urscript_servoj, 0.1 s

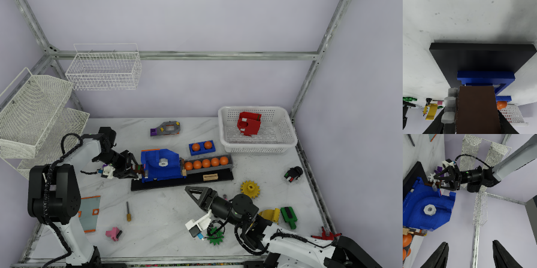R joints 49 60 16 43 -11 -105, 205 -19 216, 50 86 -1, -22 15 96, 52. L joints 0 109 80 -58 31 -99, 363 217 82, 5 -52 -85, 99 12 -2, 49. Camera -120 -41 891, 65 -2 -76, -2 -100 1
servoj([0.8499, 1.0546, 0.2877, 0.7543, -0.1933, -1.8368]) # right
rq_move(114) # right
servoj([-0.0001, 1.8971, 1.4021, -1.0104, 0.5455, -1.7265]) # left
rq_move(120) # left

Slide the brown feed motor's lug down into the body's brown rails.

rq_move(112) # right
servoj([0.0045, 1.9064, 1.3900, -0.9905, 0.5434, -1.7189]) # left
rq_move(240) # left
